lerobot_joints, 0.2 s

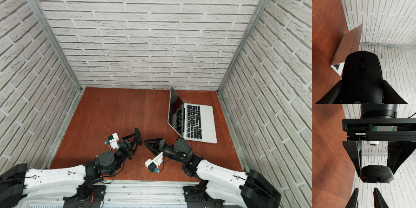R joints 50 59 18 36 -18 -89, 184 -10 201, 38 92 -10, 10 6 99, 21. L joints -68 56 18 34 -34 -95, 202 43 214, 82 -57 -6, 9 2 100, 58. Camera -122 -45 882, 63 -1 -78, 1 -100 2
{"right_j1.pos": 49.8, "right_j2.pos": 59.2, "right_j3.pos": 17.9, "right_j4.pos": 35.8, "right_j5.pos": -17.7, "right_j6.pos": -88.6, "right_grip.pos": 24, "left_j1.pos": -68.3, "left_j2.pos": 55.8, "left_j3.pos": 18.1, "left_j4.pos": 34.0, "left_j5.pos": -33.9, "left_j6.pos": -95.4, "left_grip.pos": 66}

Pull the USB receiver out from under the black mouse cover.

{"right_j1.pos": 52.2, "right_j2.pos": 61.2, "right_j3.pos": 18.5, "right_j4.pos": 38.7, "right_j5.pos": -14.5, "right_j6.pos": -87.4, "right_grip.pos": 24, "left_j1.pos": -68.3, "left_j2.pos": 55.8, "left_j3.pos": 18.1, "left_j4.pos": 34.0, "left_j5.pos": -33.9, "left_j6.pos": -95.4, "left_grip.pos": 57}
